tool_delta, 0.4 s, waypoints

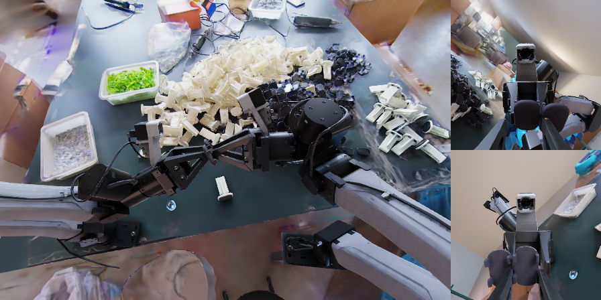R -29 348 194, -100 0 -5, -3 70 72, 29. L -61 354 191, 89 -30 34, 5 -67 -74, 39. Camera 628, -4 87 49, 100 5 0

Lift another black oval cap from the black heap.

R495504494499501500493 L501501500499500500499
